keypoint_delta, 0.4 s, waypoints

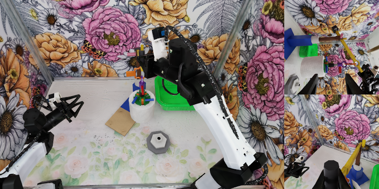R 1 376 487, -63 23 75, 78 22 58, 20. L -275 596 473, 69 -7 72, -3 -100 -7, 46. Camera 876, 0 76 65, 100 0 0

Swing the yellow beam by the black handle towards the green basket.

R571480519595502564571478530 L500500500500495500500504500
